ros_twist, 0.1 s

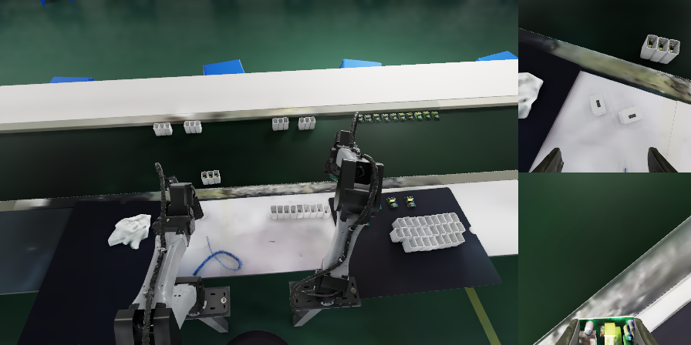R 432 -336 72, 31 -21 -93, -64 -77 -5, 42. L 269 232 178, 62 22 -75, 33 -94 -1, 66. Camera -157 8 984, 56 -3 -83, -7 -100 -1

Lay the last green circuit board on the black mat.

right_twist: {linear: {x: -0.129, y: -0.026, z: -0.005}, angular: {x: 0.03, y: -0.01, z: -0.31}}
right_gripper: {position: 0.000}
left_twist: {linear: {x: 0.000, y: 0.000, z: 0.000}, angular: {x: 0.00, y: 0.00, z: 0.00}}
left_gripper: {position: 0.067}
